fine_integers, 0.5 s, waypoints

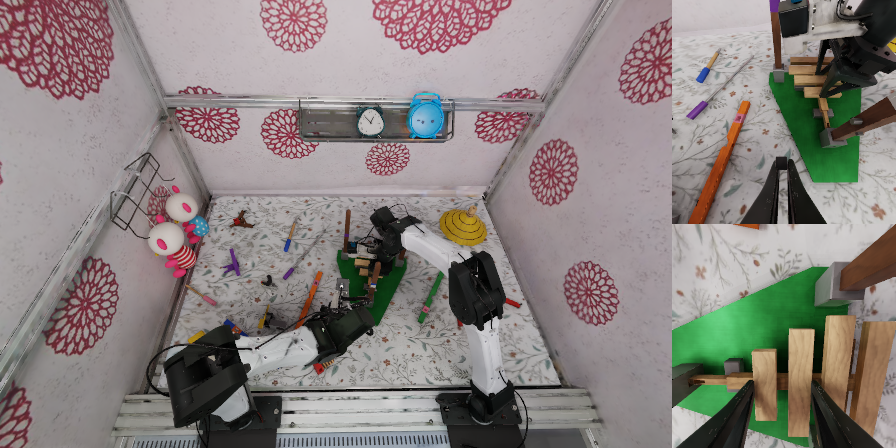R 401 -61 46, 6 27 -96, 99 -16 1, 57. L 256 48 92, 78 -12 -61, -15 -99 -1, 10. Camera -93 83 909, 62 -3 -79, -2 -100 2
40097,-6085,4620,-22432,-19130,-3311,5657,25610,4804,9223,27573,-2216,13612,1013

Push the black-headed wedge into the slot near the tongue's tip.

41553,-6537,4597,-22296,-19051,-2823,1636,25620,4761,9213,27528,-2234,13580,0
